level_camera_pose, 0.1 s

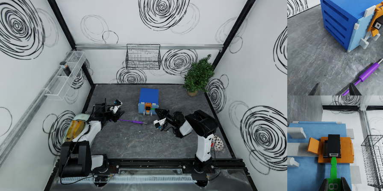R 105 773 487, -77 0 64, 0 -100 0, 19. L -162 749 469, 54 58 61, 75 0 -66, 38. Camera 888, 0 77 64, 100 -1 0
R526693372423500564500400500019 L460687367554558561575500434038

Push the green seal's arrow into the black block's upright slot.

R525693371423500563500400500000
